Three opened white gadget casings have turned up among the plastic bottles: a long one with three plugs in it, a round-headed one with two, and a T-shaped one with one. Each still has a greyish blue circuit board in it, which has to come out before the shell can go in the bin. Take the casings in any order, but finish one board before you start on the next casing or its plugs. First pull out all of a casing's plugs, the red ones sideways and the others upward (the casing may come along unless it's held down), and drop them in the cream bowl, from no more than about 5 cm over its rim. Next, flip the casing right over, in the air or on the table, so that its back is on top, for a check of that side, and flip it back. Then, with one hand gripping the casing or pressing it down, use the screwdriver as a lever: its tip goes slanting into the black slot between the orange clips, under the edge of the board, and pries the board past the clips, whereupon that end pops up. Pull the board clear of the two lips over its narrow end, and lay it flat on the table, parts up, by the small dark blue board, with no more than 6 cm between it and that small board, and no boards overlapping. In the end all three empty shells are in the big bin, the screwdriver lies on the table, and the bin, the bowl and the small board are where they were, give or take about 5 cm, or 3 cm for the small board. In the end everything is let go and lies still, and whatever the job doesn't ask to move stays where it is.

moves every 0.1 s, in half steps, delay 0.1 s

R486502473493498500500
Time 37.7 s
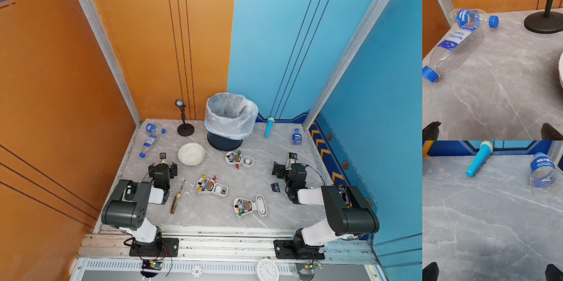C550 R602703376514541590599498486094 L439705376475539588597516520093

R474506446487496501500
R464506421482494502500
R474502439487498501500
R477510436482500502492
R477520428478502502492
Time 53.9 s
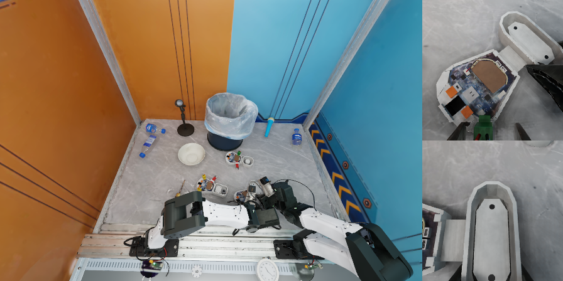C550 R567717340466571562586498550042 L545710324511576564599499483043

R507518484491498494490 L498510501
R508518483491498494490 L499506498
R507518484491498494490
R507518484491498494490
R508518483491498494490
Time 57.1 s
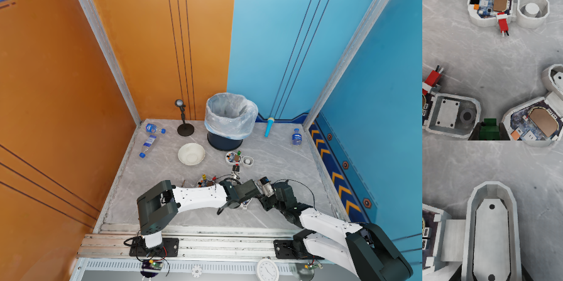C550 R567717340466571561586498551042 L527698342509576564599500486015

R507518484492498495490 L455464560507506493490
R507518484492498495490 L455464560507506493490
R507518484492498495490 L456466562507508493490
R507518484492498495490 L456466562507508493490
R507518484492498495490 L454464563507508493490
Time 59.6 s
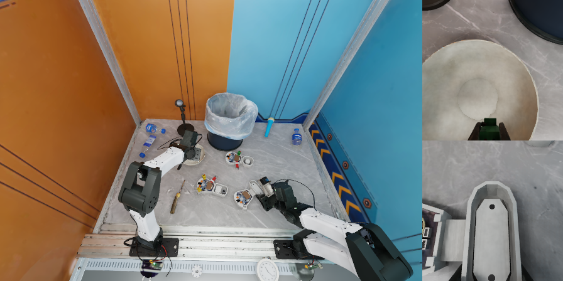C550 R567717340466571561586498551042 L479700389510583555598500481015

R507518484491498494490 L497488525501504502490
R507518484491498494490 L500484523
R507518484492498495490 L503482520
R507518484492498495490 L505480516506502499490
R507518484492498495490 L505480516506502499490
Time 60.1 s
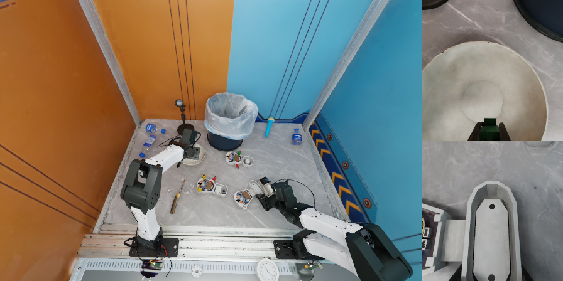C550 R567717340466571561586498551042 L478702391510584553598501480015

R507518484492498495490 L505480516506502499490
R507518484492498495490 L505480516506500499490
R507518484492498495490 L505482516506500499490
R507518484491498494490 L502488511
R507518484491498494490 L501494506
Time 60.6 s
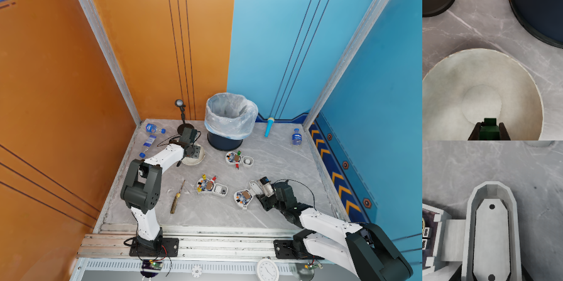C550 R567717340466571561586498551042 L479699392511583554598501479015

R507518484492498495490
R507518484492498495490
R507518484491498494490
R507518484492498495490
R507518484492498495490
R505500492495500496490 L501500502501500502523
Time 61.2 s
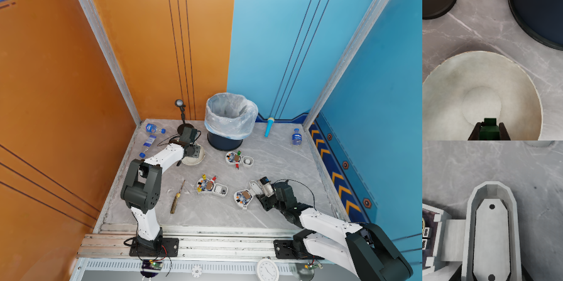C550 R567717340466571561586498551042 L479699392511583554598501479015

R500482500499500498490 L501500502500500500523
R499454503504502500490 L501500502500500500519
R499426503507504500490
R495428508509506504490
R488404526521510508490 L496494482
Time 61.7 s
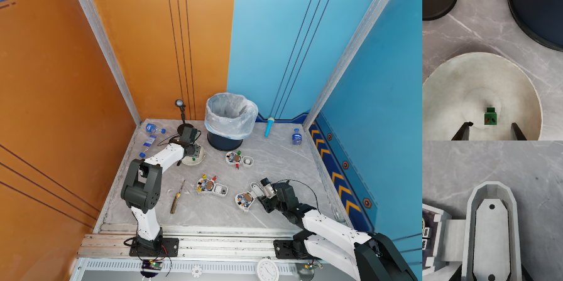C550 R568716336468575558586497552042 L479699393511583555598501479037

R478378544533514515490 L490486464
R472356554540516520490 L486480450
R471364560541516524490 L486478455
R467350569546518528490 L484482444
R469370564541518529490 L488494453
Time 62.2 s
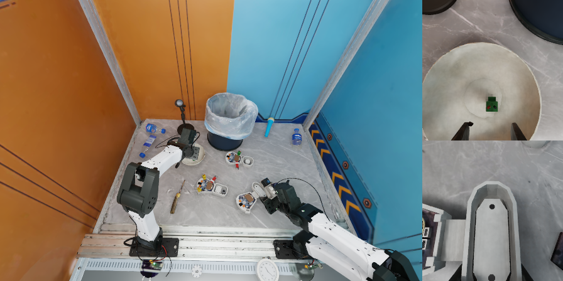C550 R569709334473575560585490551042 L478697389511583555598501479037

R464348567548518532490 L481508434
R464356564546518533490 L489500455
R466366563543516535490 L493496466
R464350564546518537490 L491494459
R467358560544516537490 L490498461
